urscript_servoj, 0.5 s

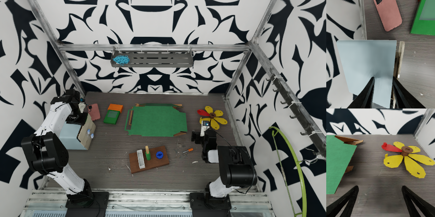R joints -1 91 20 40 -1 1, 372 -305 66, 86 0 -51, 0 -100 -1, 91. L joints 10 101 90 -65 -15 13, 362 417 169, 16 29 -94, 1 -96 -29, 40. Camera -114 -63 914, 62 0 -78, 1 -100 1
servoj([-0.0129, 1.5829, 0.3556, 0.7029, -0.0140, 0.0100]) # right
rq_move(0) # right
servoj([0.1756, 1.7579, 1.5621, -1.1422, -0.2548, 0.2312]) # left
rq_move(141) # left

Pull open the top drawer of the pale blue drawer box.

servoj([0.1130, 1.7257, 1.5212, -1.1467, -0.2385, 0.1545]) # left
rq_move(143) # left
